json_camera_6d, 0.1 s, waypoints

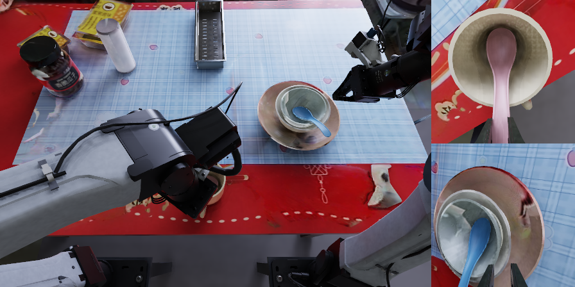R 294 -112 562, -37 15 92, 93 -3 37, 18. L -52 102 474, 4 39 92, 82 52 -26, 15. Camera 578, -1 -44 -90
{"right": {"position": [0.294, -0.112, 0.562], "rotation": [-0.084, -0.989, 0.123, 0.927, -0.032, 0.375], "gripper": 0.018}, "left": {"position": [-0.052, 0.102, 0.474], "rotation": [0.577, -0.762, 0.295, 0.816, 0.519, -0.255], "gripper": 0.015}}

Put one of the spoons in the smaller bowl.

{"right": {"position": [0.340, -0.113, 0.577], "rotation": [-0.060, -0.992, 0.111, 0.873, 0.002, 0.488], "gripper": 0.023}, "left": {"position": [-0.050, 0.092, 0.452], "rotation": [0.568, -0.764, 0.305, 0.822, 0.511, -0.252], "gripper": 0.000}}
